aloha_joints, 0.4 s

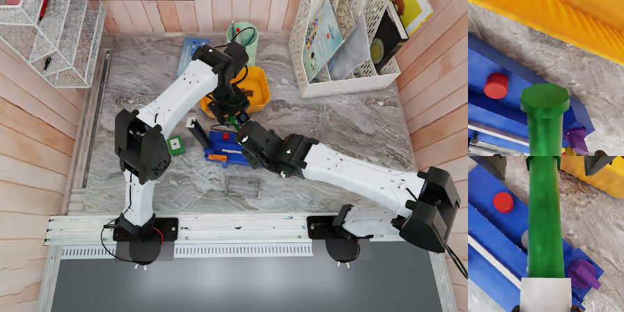R joints 57 85 61 -38 19 17, 237 -36 120, 50 20 -84, 55 -82 13, 30. L joints -35 123 115 -79 15 -69, 325 21 117, -12 -24 -96, 56 -82 13, 56. Camera -18 20 808, 30 1 -95, -1 -100 -1
[-0.607, 2.153, 2.004, -1.375, 0.270, -1.206, 0.62, 1.000, 1.481, 1.063, -0.669, 0.333, 0.291, 0.33]

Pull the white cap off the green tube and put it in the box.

[-0.588, 2.180, 1.948, -1.323, 0.325, -1.190, 0.43, 1.000, 1.481, 1.063, -0.669, 0.333, 0.291, 0.22]
